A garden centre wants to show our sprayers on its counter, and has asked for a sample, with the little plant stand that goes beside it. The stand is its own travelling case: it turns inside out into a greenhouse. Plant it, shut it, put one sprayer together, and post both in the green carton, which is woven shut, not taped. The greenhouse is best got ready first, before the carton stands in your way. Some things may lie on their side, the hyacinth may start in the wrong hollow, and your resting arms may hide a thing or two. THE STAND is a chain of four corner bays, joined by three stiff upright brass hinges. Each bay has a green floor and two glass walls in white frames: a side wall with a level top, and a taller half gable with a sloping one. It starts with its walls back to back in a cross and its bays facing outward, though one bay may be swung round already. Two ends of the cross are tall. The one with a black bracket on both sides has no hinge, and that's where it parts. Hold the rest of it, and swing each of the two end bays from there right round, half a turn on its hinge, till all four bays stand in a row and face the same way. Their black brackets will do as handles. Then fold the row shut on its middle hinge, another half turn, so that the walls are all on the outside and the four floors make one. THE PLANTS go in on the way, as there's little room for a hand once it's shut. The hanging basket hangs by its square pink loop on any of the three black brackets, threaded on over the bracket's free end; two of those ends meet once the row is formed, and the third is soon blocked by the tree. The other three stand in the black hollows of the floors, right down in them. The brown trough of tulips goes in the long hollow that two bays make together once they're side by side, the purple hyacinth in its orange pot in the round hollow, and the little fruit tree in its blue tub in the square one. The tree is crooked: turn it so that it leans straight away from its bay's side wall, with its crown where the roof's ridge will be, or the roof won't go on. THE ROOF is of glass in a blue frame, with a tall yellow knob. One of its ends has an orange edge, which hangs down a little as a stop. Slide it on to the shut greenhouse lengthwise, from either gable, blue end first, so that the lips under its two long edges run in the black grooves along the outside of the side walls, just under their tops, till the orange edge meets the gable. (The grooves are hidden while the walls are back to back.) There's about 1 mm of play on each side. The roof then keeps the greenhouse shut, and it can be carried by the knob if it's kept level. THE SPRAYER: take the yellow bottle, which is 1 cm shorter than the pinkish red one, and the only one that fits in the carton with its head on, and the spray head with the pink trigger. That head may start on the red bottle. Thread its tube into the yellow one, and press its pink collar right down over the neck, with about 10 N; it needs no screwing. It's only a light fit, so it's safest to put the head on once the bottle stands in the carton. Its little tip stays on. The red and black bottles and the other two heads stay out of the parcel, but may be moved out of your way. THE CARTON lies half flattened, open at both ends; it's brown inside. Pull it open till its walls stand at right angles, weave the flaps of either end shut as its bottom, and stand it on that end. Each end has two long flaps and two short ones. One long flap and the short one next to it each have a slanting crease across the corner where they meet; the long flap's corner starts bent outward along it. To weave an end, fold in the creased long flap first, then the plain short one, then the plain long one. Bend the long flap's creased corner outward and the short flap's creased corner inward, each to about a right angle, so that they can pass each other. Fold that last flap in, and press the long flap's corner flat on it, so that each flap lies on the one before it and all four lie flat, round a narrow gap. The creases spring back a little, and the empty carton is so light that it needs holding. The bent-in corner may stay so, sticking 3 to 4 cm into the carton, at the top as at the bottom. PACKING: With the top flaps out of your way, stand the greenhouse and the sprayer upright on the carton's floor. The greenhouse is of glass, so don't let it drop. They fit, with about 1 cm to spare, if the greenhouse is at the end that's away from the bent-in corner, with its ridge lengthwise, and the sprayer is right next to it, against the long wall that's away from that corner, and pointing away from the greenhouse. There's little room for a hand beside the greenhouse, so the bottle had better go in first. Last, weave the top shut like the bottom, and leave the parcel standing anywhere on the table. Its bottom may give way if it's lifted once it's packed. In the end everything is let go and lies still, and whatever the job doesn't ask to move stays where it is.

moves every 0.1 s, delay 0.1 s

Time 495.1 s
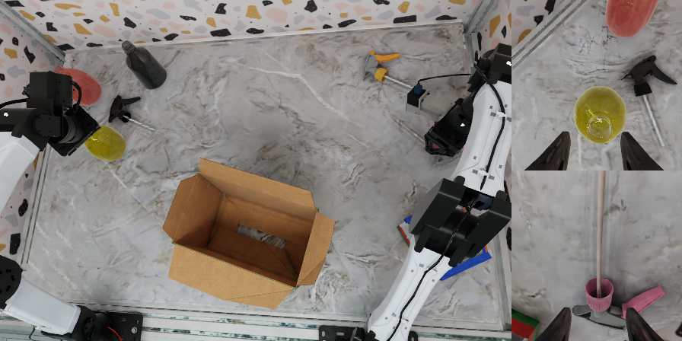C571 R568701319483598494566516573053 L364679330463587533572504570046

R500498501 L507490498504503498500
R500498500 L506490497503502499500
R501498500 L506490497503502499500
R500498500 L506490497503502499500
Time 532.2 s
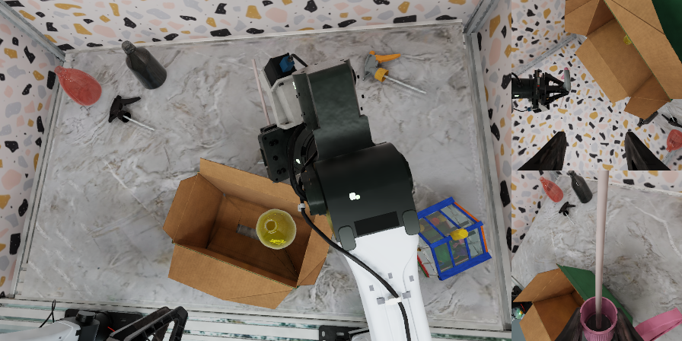C571 R482625297446572543583537543030 L453623237548549573431572497053

R466492472486506515490 L484494498515504510500
R470493474486506514490 L486495500513502509500
R471496474485506513490 L487498502510501507500
R471497473484506512490 L488500504508500506500
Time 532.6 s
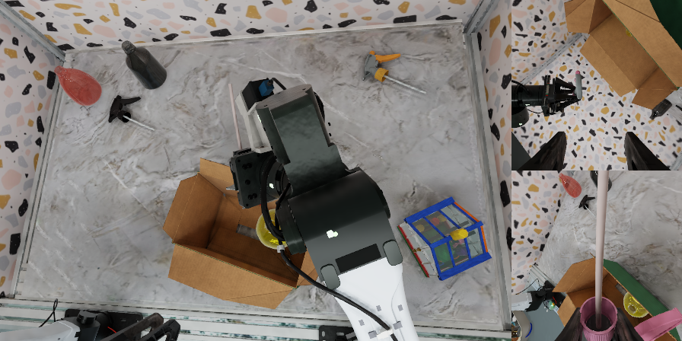C571 R474623287438571535578550536030 L452621235549544575428569506053

R473497476485505511490 L488501504506500505500
R474497475484505511490 L489500504505500504500
R475499473483506511490 L490500503504500504500
R477499476484505509490 L491500503504500504500
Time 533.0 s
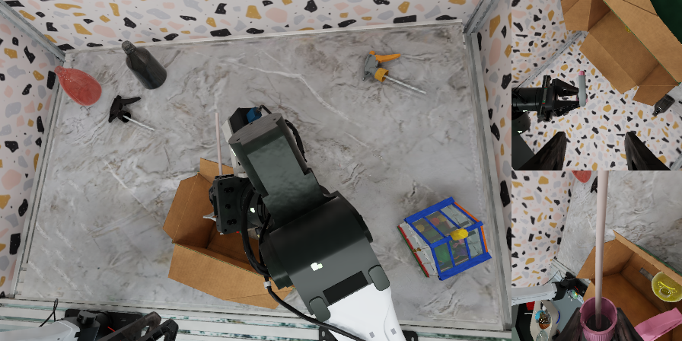C571 R465624274432570524573564523030 L451621235549543576427568508053

R478500478485505508490 L491501503504499504500
R480500482487505507490 L491501503504499503500
R482504484487505506490 L491501503504499503500
R484502488489504506490 L492501503504499503500
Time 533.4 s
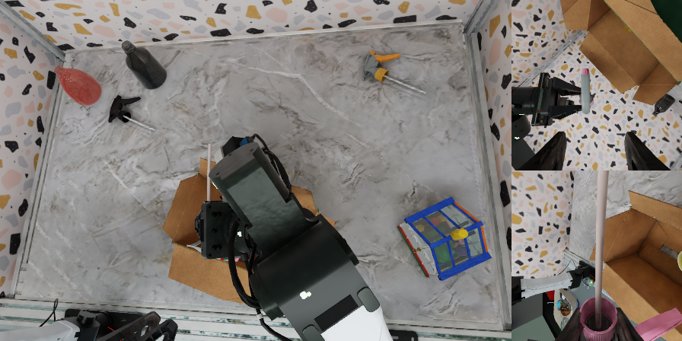C571 R461625264429569514570570511030 L451621235549543576427568508053

R486498496494504505490 L492501503504500503500
R487499499496503505490 L492501503503500503500
R488501501497503504490 L492501503503500503500
R489503501498502504490 L492500503503499503500
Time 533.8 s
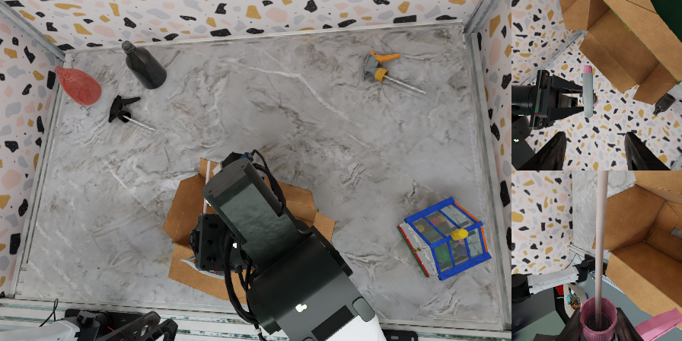C571 R459626261428568510569572504030 L451621235548543576427567509053

R489502502498502504490 L492500503503499503500
R488502502499502504490 L492500503503499503500
R488501503499501504490 L492500502503499503500
R489501503500501503490 L492500503503499502500
